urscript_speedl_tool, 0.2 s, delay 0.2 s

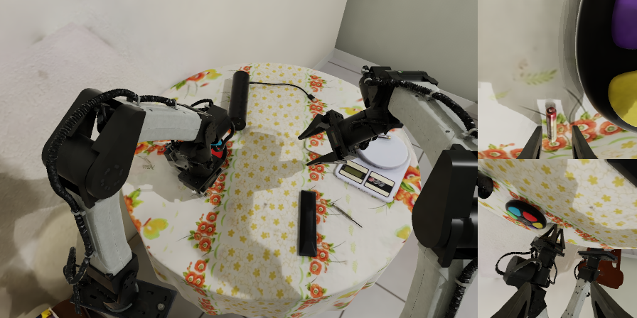R 155 535 449, -75 66 6, 24 35 -91, 60. L -89 694 451, 0 100 1, 57 -1 82, 31. Camera 712, 0 78 62, 100 0 0

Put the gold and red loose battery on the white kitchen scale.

speedl(in_tool([0.000, 0.000, 0.000, 0.00, 0.00, 0.00]), a=5) # right
rq_move(89) # right
speedl(in_tool([0.003, 0.000, -0.004, 0.00, 0.00, 0.00]), a=5) # left
rq_move(172) # left
